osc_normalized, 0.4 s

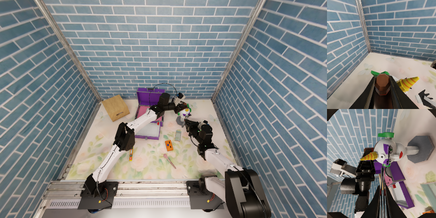R 362 -225 171, 89 39 -22, -20 -9 -98, 11. L 490 -227 196, 31 -93 -21, -95 -32 0, 28. Camera -54 -58 801, 64 -1 -77, -1 -100 1

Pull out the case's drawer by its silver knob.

[-0.004, 0.000, -0.002, -0.007, 0.006, 0.000, 0.83, 0.000, 0.000, 0.000, 0.000, 0.000, 0.000, 0.53]
